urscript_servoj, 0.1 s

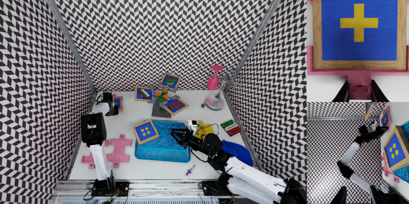R joints 43 52 23 29 -18 90, 214 -39 256, 50 87 -1, -1 -1 -100, 36. L joints 8 125 91 -32 -1 -2, 501 373 21, 40 7 -92, 16 -99 -1, 32. Camera -107 58 905, 63 1 -78, -1 -100 -1
servoj([0.7439, 0.9108, 0.4040, 0.5064, -0.3096, 1.5642]) # right
rq_move(159) # right
servoj([0.1350, 2.1776, 1.5853, -0.5586, -0.0210, -0.0324]) # left
rq_move(170) # left

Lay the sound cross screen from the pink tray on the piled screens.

servoj([0.1293, 2.1228, 1.6338, -0.6603, -0.0231, -0.0372]) # left
rq_move(255) # left
